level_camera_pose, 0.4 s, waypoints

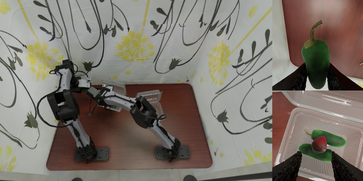R -192 891 501, 2 87 49, 100 2 -7, 54. L -393 845 559, -1 99 12, 10 12 -99, 32. Camera 969, -1 84 55, 100 1 0
R452723375502587549600502493054 L402711390499599512510512401032

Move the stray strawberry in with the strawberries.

R453730377508587549599498487055 L402711390499599512510512401027
